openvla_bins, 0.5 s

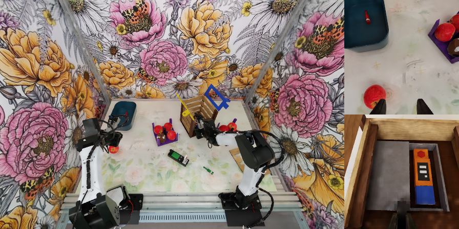R 175 105 1015, -30 -10 95, 92 -29 26, 10. L -291 113 783, 17 -1 99, 97 20 -16, 36. Camera 879, 1 -64 -77

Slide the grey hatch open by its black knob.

128 127 128 129 128 127 15 128 128 128 128 128 128 101
